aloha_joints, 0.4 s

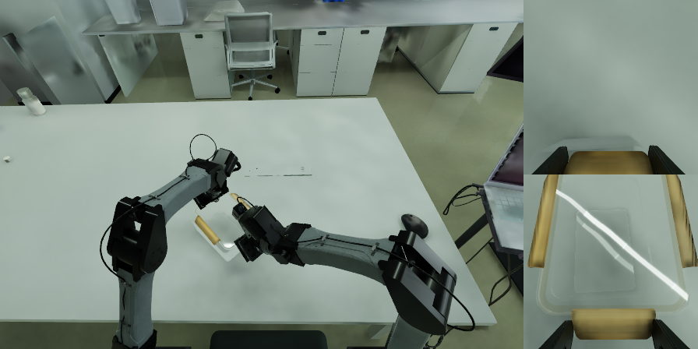R joints 55 101 68 -15 10 9, 295 56 123, 52 44 -73, 67 -75 2, 64. L joints -23 120 101 -54 -30 -60, 463 207 119, 43 37 -83, 66 -75 1, 65. Camera -106 -6 817, 69 2 -72, 1 -100 -3
[-0.396, 2.095, 1.764, -0.945, -0.527, -1.048, 0.70, 0.955, 1.765, 1.192, -0.263, 0.171, 0.150, 0.70]

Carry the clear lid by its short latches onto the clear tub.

[-0.356, 2.095, 1.733, -0.953, -0.501, -1.077, 0.65, 0.943, 1.830, 1.235, -0.285, 0.100, 0.119, 0.65]
